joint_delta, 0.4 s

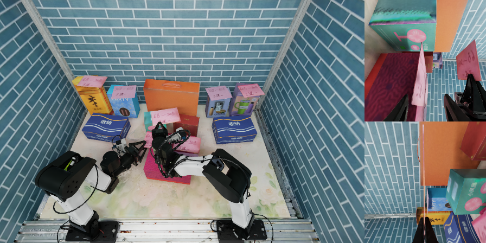R joints 55 111 63 47 48 90, 396 41 229, 99 12 -1, -1 -2 -100, 1. L joints -20 101 17 79 19 -88, 344 123 125, 77 -63 -10, 8 -6 100, 49. Camera -121 -52 874, 64 -1 -77, -1 -100 1

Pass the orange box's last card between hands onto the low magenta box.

R500500500500500500499 L531375432433531500501
